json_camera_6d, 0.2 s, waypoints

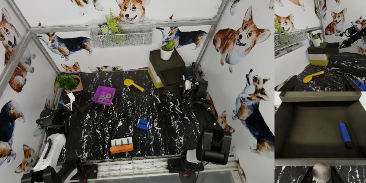R 289 -23 945, -23 -36 90, 96 -25 15, 29. L -246 28 735, 80 -57 20, 60 74 -30, 76. Camera 954, -1 -56 -83
{"right": {"position": [0.289, -0.023, 0.945], "rotation": [-0.171, -0.900, -0.401, 0.958, -0.248, 0.147], "gripper": 0.029}, "left": {"position": [-0.246, 0.028, 0.735], "rotation": [-0.026, -0.361, -0.932, 0.602, 0.739, -0.303], "gripper": 0.076}}

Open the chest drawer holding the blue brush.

{"right": {"position": [0.292, -0.005, 0.935], "rotation": [-0.172, -0.920, -0.353, 0.955, -0.243, 0.169], "gripper": 0.018}, "left": {"position": [-0.246, 0.028, 0.734], "rotation": [-0.025, -0.361, -0.932, 0.603, 0.739, -0.302], "gripper": 0.076}}
